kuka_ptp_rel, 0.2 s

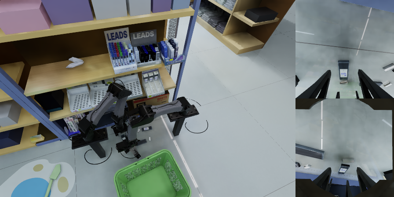R joints 98 168 90 -7 18 -108, -4 96 41, 30 10 -95, -41 91 -3, 65. L joints -56 162 47 25 3 -67, 118 128 44, -4 -1 -100, 18 -98 1, 66. Camera -455 80 1191, 59 -18 -79, -29 -96 0

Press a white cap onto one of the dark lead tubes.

R: PTP_REL {A1 -0.06, A2 2.05, A3 2.43, A4 -0.30, A5 -0.03, A6 -0.06}
R: GRIP(64.7)
L: PTP_REL {A1 -0.07, A2 2.30, A3 1.49, A4 0.08, A5 0.41, A6 -0.06}
L: GRIP(64.6)
